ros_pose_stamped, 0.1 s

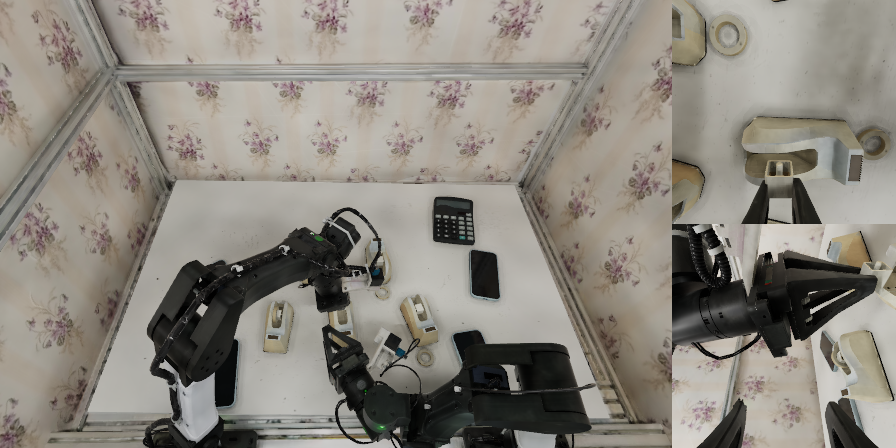R 170 61 151, 87 50 -2, -1 -2 -100, 57. L 281 36 84, 5 -26 -96, -99 -12 -2, 17. Camera -135 59 870, 64 -2 -77, -1 -100 1
right_pose: {position: {x: 0.1696, y: 0.0614, z: 0.1514}, orientation: {x: -0.621, y: 0.353, z: -0.354, w: 0.604}}
right_gripper: {position: 0.0568}
left_pose: {position: {x: 0.2814, y: 0.0358, z: 0.0840}, orientation: {x: 0.741, y: -0.658, z: 0.107, w: 0.080}}
left_gripper: {position: 0.0169}

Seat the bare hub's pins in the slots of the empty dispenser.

right_pose: {position: {x: 0.1695, y: 0.0627, z: 0.1568}, orientation: {x: -0.617, y: 0.353, z: -0.353, w: 0.609}}
right_gripper: {position: 0.0577}
left_pose: {position: {x: 0.2814, y: 0.0358, z: 0.0840}, orientation: {x: 0.742, y: -0.657, z: 0.106, w: 0.079}}
left_gripper: {position: 0.0116}
